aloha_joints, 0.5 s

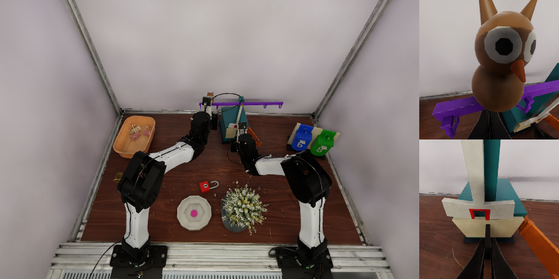R joints 30 118 63 33 22 9, 506 -86 92, 92 10 -37, 10 -99 0, 7. L joints -31 111 77 28 -21 -1, 529 57 244, 98 -17 -11, -17 -99 -1, 0. Camera -147 63 894, 62 -1 -79, 0 -100 2
[-0.534, 1.946, 1.348, 0.491, -0.366, -0.023, 0.00, 0.523, 2.060, 1.099, 0.568, 0.375, 0.149, 0.07]

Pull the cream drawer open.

[-0.534, 1.946, 1.346, 0.510, -0.368, -0.022, 0.00, 0.544, 2.009, 1.080, 0.493, 0.396, 0.174, 0.03]
